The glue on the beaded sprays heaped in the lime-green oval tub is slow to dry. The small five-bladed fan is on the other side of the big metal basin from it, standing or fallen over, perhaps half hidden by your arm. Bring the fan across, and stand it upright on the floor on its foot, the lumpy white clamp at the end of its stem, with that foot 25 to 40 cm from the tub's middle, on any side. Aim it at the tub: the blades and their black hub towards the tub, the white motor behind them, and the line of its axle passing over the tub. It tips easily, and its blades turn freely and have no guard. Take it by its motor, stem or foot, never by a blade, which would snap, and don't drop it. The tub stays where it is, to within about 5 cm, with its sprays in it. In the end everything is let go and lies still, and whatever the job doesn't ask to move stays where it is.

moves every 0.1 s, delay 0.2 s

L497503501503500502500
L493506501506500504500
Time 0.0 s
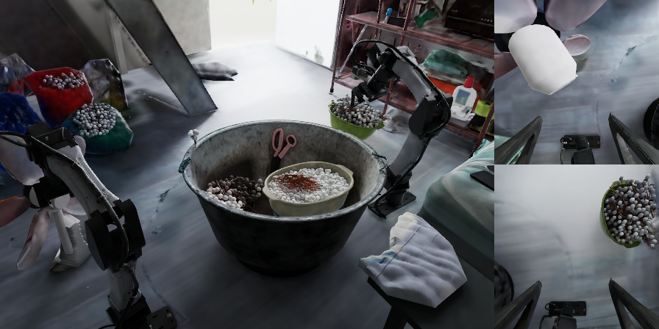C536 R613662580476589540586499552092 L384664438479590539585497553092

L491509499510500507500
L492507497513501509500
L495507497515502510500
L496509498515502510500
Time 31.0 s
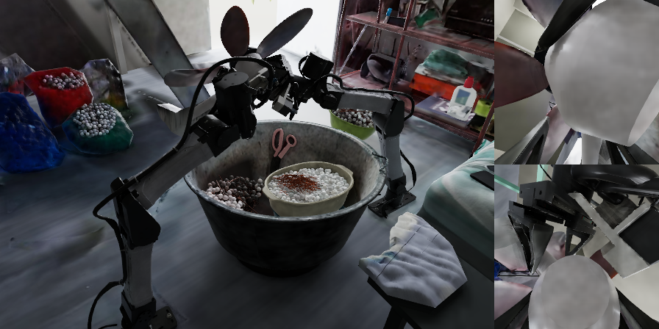C536 R502593479415462464549417472079 L490597478482492598542589515078

R514481504499500506490 L508513505497501505500
R514481505499500506490 L508513505497501505500
R514481505499500506490 L508513505497501505500
R514481504499500506490 L508516505497501505500
R514481504499500506490 L508519505497501505500
R514481505499500506490 L508519505497501504500
R515480505499500506490 L509519506496501505500
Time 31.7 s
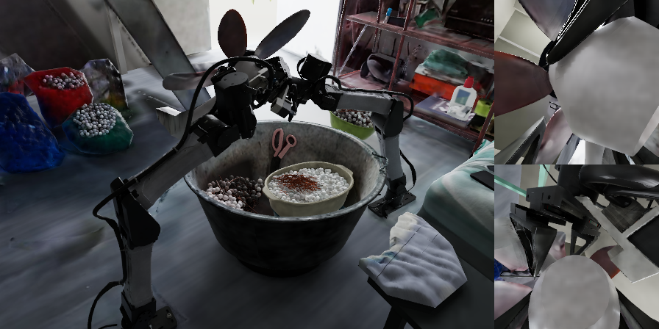C536 R501593478415462464548417472079 L489597477482491598542589516080

R515479505499500507490 L509517506496501505500
R515479505499500507490 L509517506497501505500
R516479505499500507490 L509517506497501504500
R516479505499500507490 L509517506496501505500
R516479505499500507490 L509517506496501505500
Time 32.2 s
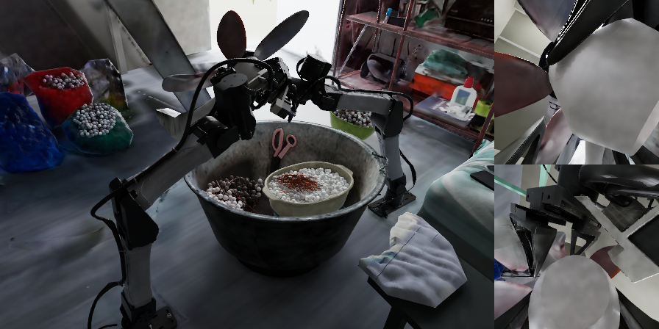C536 R501594478414463464548417472079 L489598477482491598542589516080

R516479505499500507490 L509516506496501505500
R516478506499500507490 L511516495497501504500
R516479506499500507490 L513516483497501504500
R516479506500500506490 L515517471496500505500
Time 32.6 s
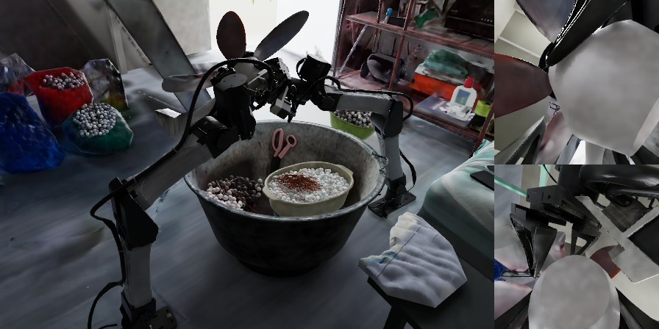C536 R501594478415462464548417472079 L490598477482491598542589515080

R515480506500501506490 L513519469496498506500
R515479507500501506490 L509520474495496506500
R515478507499501506490 L510526482494495509500
R516477507499501506490 L515531488493495511500
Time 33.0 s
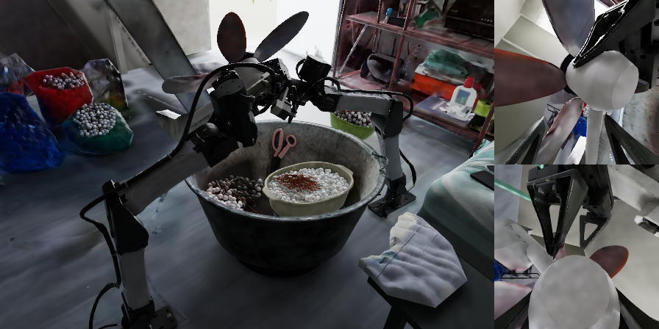C536 R501594477415463463548417473079 L491594464487489599548586516080

R516477507499501506490 L518533492493495512500
R516477508499501507490 L517531495494496512500
R516476508499501507490 L515529497494496511500
R516477508499501507490 L513527499494496511500
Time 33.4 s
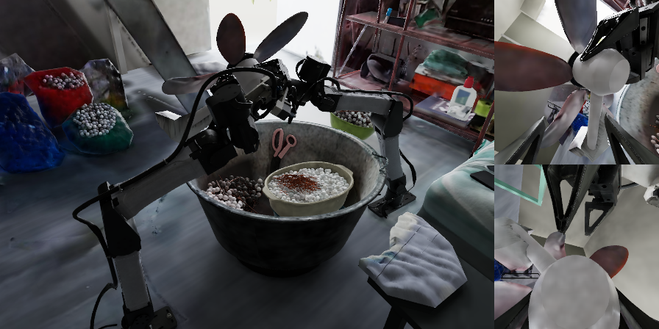C536 R501595477415463463548417473079 L492595458486490598548586516080

R517476507499501507490 L514526499495497510500
R517476507499501507490 L515526499495497510500
R517475507499501507490 L516526498495497511500
R517474508499501507490 L516527499495497511500
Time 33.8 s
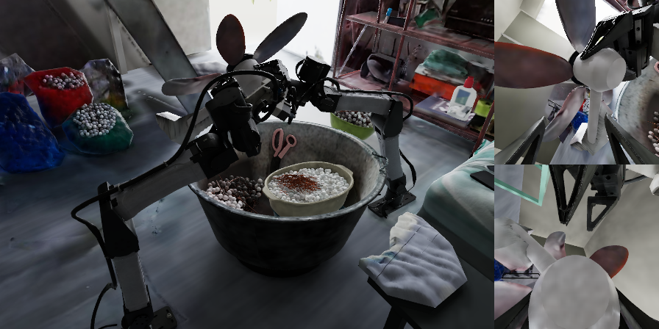C536 R501595477415463463548417472079 L492595456485491598548587516080

R517474508499501507490 L516527501495497512500
R517474508499501507490 L516527504495498512500
R517474508499501507490 L516526505495498511500
R517474508499501507490 L516526506495498511500
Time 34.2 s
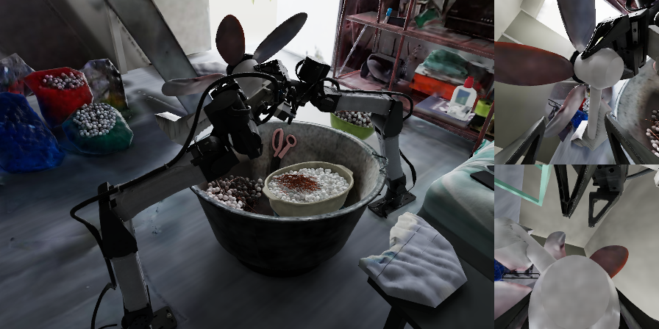C536 R501595477415463463548417472079 L492595454484491598547587516080

R517474506499501507490 L516526506496498510500
R517475505499501507490 L516525506496498510500
R517476505499501507490 L516526506495498510500
R517476505499501506490 L517526506495498511500
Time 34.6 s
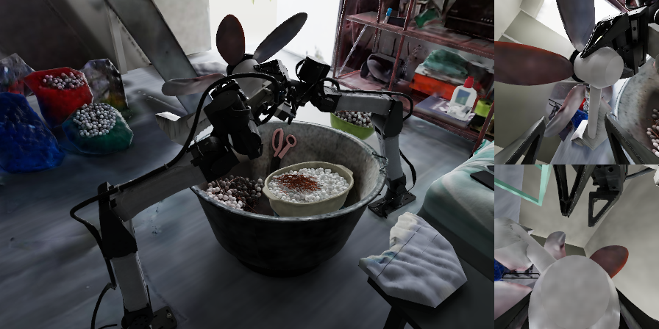C536 R501595477415463463548417473079 L492595454484491598547587516080

R516478505500501506490 L516524506496498509500
R516479505500501505490 L516523506496499508500
R516479505500501505490 L517524506496499509500
R516478505500501506490 L516524506496499508500
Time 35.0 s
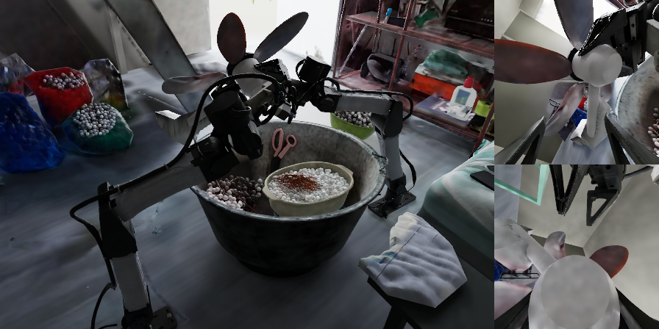C536 R501594477415462463549417473079 L492596454484491598545588515080

R516478505500501506490 L516523506497499507500
R515479505500501505490 L516523506497499507500
R516479505500501505490 L516523506496499508500
R516478505500501506490 L517525506496499509500
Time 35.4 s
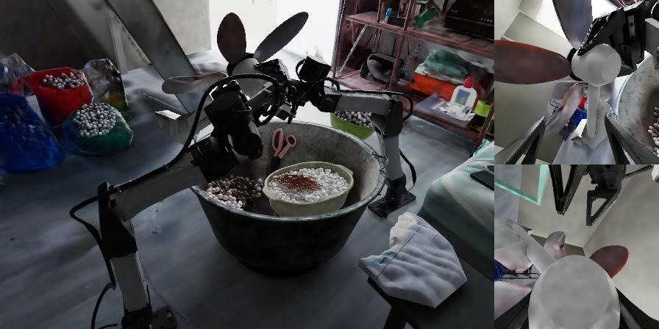C536 R501594477415462463549417473079 L492596454484491598545588515080

R516478505500501506490 L517524506496499508500
R516478505500501505490 L517523506496499507500
R516478505500501505490 L517524506496499508500
R516478505500501506490 L517523506497499507500
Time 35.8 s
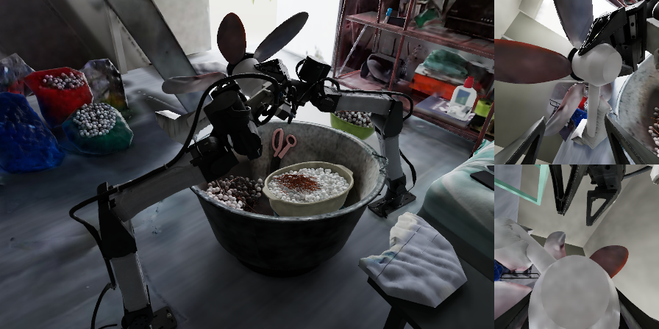C536 R501594477415462463549417473079 L492596454484492598544589515080

R516478505500501506490 L516522506497499506500
R516478505500501506490 L517523506496499508500
R516478505500501505490 L518524506496499509500
R516478505500501506490 L517523506497499508500
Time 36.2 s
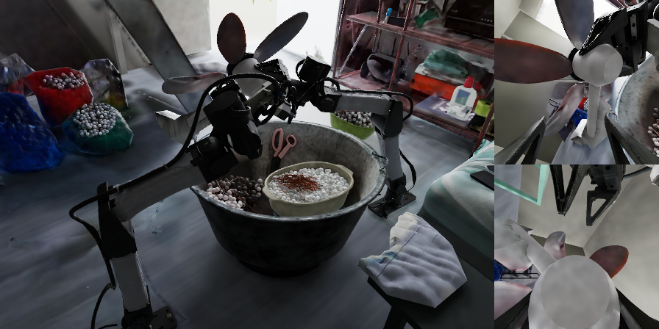C536 R501595477415462463549417473079 L492596454484492598545588515080

R516478505500501506490 L500500500500500500500
R516478505500501506490 L500500500500500500500
R516478505500501506490 L503503501
R516478505500501505490 L509508503499500503500
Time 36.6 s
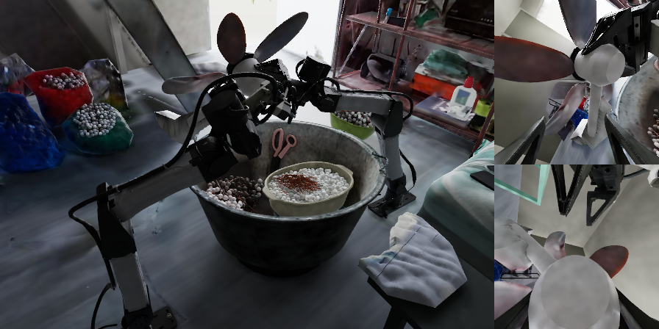C536 R501595477415462463549417473079 L490594453483491598548586516080

R516478505500501505490 L515514506498500506500
R516478505500501506490 L518517507497500508500
R516478505500501506490 L519517507497500508500
R516478505500501506490 L518517507497500508500
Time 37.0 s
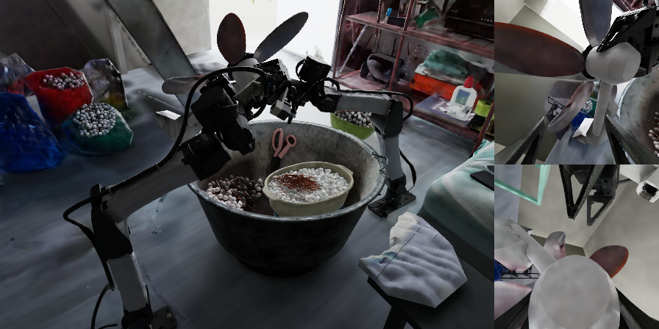C536 R501595477415462463549417473079 L487591452483490598552584518080

R519476508498501505490 L518517507497500508500
R522473511497502505490 L519517507497500508500
R526470517495503504490 L519517507497500508500
R529468523493505503490 L519517507497500508500
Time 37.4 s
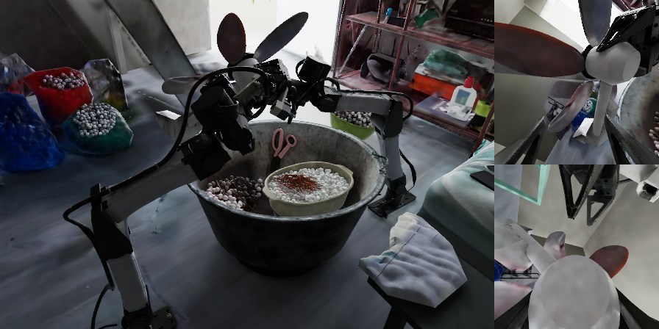C536 R501594477415462463549417473079 L487591452483490598552584518080

R531468530491507502490 L519518507497500508500
R529472535490508501490 L519518507497500508500
R527478541489510499490 L519518507497500508500
R523484545489511497490 L519518507497500508500
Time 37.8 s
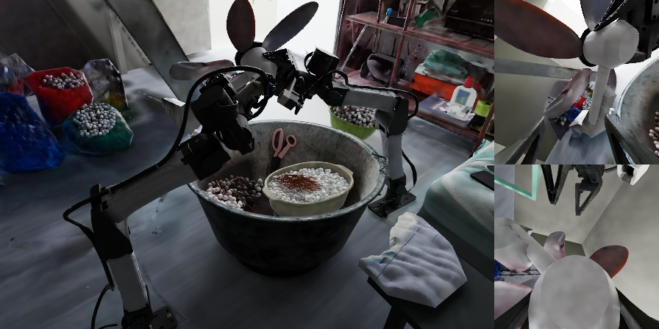C536 R507587482415459468550417475079 L487591452483490598552584518080

R520490547489513496490 L519518507497500508500
R518493549489513496490 L518517506498500507500
R515495540490511497490 L516515506498500505500
R514497540491511497490 L513513505498500505500
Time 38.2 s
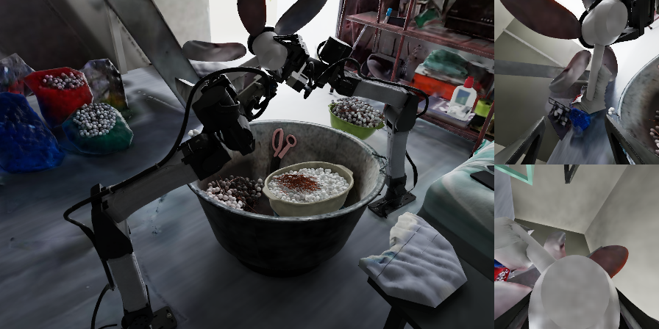C536 R514581495411458481546414477079 L488592452483490598550585517080

R515500541491511497490 L510510503498500504500
R515502542491511497490 L508508503
R516503545491512497490 L507507503
R517505546491513496490 L507506502
